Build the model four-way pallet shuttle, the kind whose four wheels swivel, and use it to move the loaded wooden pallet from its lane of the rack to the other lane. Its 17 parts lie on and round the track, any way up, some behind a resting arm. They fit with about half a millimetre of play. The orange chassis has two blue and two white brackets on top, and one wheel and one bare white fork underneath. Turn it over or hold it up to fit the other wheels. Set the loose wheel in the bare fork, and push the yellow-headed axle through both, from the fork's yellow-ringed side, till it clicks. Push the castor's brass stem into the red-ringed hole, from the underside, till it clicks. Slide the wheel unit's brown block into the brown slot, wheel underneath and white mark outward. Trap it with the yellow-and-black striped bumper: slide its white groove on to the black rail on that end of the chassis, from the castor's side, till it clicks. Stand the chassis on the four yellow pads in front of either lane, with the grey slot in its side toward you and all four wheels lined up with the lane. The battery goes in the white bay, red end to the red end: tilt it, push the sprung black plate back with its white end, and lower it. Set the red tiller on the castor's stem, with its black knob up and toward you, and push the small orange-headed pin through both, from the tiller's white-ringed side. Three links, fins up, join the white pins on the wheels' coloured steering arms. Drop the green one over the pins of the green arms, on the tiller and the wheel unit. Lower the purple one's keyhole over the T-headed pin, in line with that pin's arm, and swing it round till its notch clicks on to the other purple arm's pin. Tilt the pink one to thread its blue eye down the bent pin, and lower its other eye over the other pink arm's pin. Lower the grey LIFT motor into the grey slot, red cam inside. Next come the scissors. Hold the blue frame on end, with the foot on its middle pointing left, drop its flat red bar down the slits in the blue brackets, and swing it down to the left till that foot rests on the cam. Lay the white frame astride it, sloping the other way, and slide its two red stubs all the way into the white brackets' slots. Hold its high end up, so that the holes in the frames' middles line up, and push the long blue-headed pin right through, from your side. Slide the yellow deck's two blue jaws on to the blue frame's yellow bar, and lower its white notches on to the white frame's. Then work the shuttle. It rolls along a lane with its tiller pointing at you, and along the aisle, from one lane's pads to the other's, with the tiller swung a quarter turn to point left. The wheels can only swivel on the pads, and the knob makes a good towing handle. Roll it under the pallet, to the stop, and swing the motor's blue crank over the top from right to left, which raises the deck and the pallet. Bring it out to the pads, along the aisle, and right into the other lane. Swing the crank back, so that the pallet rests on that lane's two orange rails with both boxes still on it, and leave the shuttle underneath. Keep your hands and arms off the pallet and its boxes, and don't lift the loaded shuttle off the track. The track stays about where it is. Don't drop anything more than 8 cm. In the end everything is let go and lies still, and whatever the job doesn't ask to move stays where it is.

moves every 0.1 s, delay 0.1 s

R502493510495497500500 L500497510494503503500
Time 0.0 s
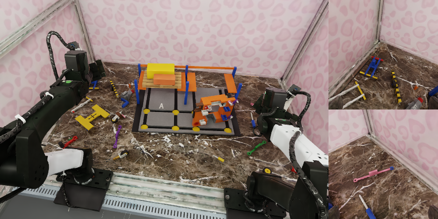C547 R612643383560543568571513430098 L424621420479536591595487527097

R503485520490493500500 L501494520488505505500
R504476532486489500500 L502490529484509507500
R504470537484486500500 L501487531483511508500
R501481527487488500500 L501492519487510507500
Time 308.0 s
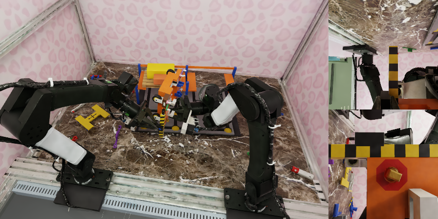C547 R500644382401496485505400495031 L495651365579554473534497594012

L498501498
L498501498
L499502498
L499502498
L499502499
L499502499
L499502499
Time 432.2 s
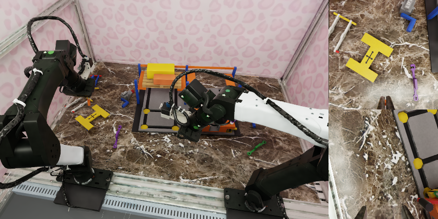C547 R517646356462590524534489593039 L428636395506591541599501484003

R514510476497489495500
R513509480497491495500
R512510481497492495500
R513511481497492495500
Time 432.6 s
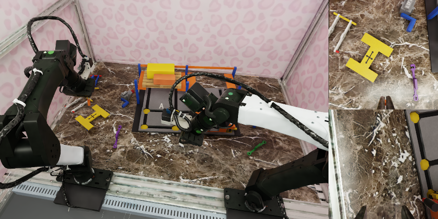C547 R517646352462590521526489596039 L428636395506591541599501484003

R513511480497491495500
R514511481497492495500
R513510484497493495500
R512511486497495495500
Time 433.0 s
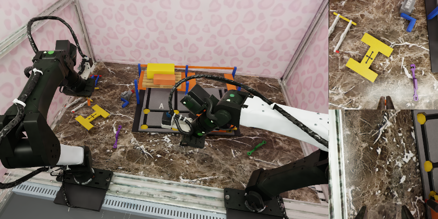C547 R518647349461590519520488597039 L428636395506591541599501484003

R512511488497497496500
R512510489497498496500
R512510490497498496500
R511509490497498496500
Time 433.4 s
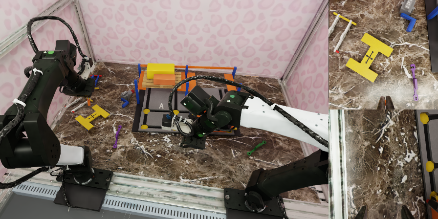C547 R518647348461590518518488598039 L428636395506591541599501484003

R510508491497498497500
R507505494498499498500
R504503497
hold
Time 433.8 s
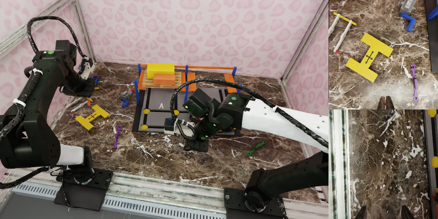C547 R520649346464592516516490598039 L428636395506591541599501484003

hold
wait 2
R498495511499506505495 L512498503498498494498
R497490521499511510495 L525495506495496487498
R495484531499515515500 L535492508492493482498
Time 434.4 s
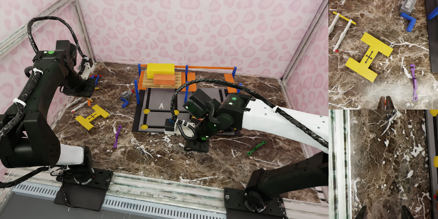C547 R521649346463592515517491598037 L429637395507592539599499485003

R491479537500517519500 L541486509491491478498
R489474539501517522500 L542484507489489477498
R489470541502517523500 L543485504487488477498
R491466543504516524500 L544486501484488478498
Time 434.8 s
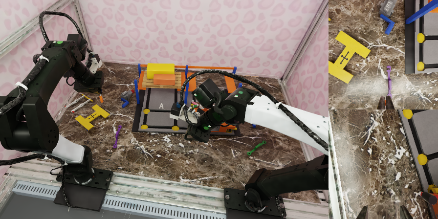C547 R522646356455587520536497593036 L441635399522593531598480492003

R493463544505516524500 L545486498483488479498
R495463541506514523500 L544486496481487480498
R495463537506512521500 L543486495480487481498
R495465531507509518500 L543486493478487482498
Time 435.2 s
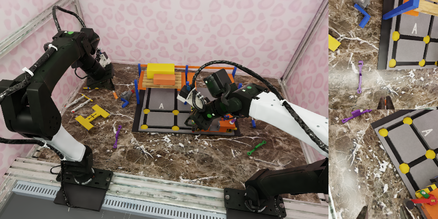C547 R524641367445578530551504586036 L454632400536591519592462507003

R495468526507507515500 L543487492477487483498
R494472519506504512500 L543486490476488484498
R493476515506502509500 L542486489475488485498
R493478511506501507500 L541486487474488487498
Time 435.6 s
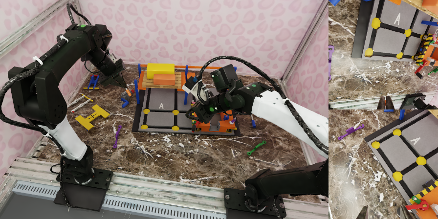C547 R524637372440572535557508582036 L466630400548588506584453525003

R493479511506501506500 L540487486473488488498
R494480511506501506500 L540487484471488490498
R494480511506501506500 L539488483471489491498
R495482510505501505500 L539491482470489492498
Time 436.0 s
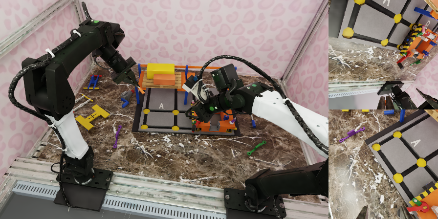C547 R524636373439571535557508582036 L478628399556583492577453544003

R496486507504501504500 L538494481469489493498
R498492504502501502500 L537499482469489495498
R500498501 L537503482469490496498
L537509482469490497498
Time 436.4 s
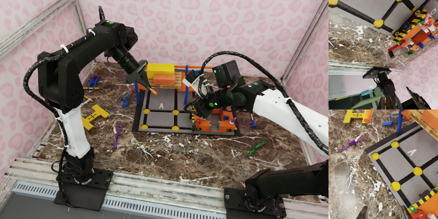C547 R522632375436566538557508582036 L490629395561576476570463561003

L537513482469490498498
L535518482471491499498
L530521481472492500498
L524519483475493500498
